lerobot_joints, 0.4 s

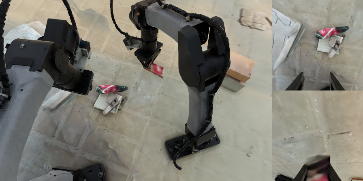R joints 9 118 94 -76 -2 -27, 341 -159 67, -19 1 -98, 57 -81 -12, 33. L joints -24 83 80 -74 2 7, 261 96 189, 17 -12 -98, -51 -86 1, 45. Camera -2 15 697, 36 -13 -92, -31 -95 2
{"right_j1.pos": 8.9, "right_j2.pos": 118.1, "right_j3.pos": 93.6, "right_j4.pos": -76.4, "right_j5.pos": -2.1, "right_j6.pos": -26.8, "right_grip.pos": 36, "left_j1.pos": -24.0, "left_j2.pos": 83.3, "left_j3.pos": 79.8, "left_j4.pos": -74.4, "left_j5.pos": 2.2, "left_j6.pos": 6.6, "left_grip.pos": 48}

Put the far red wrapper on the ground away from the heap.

{"right_j1.pos": 0.5, "right_j2.pos": 117.5, "right_j3.pos": 95.9, "right_j4.pos": -73.8, "right_j5.pos": -0.6, "right_j6.pos": -27.9, "right_grip.pos": 0, "left_j1.pos": -31.8, "left_j2.pos": 91.1, "left_j3.pos": 79.4, "left_j4.pos": -71.7, "left_j5.pos": 1.1, "left_j6.pos": 6.1, "left_grip.pos": 47}
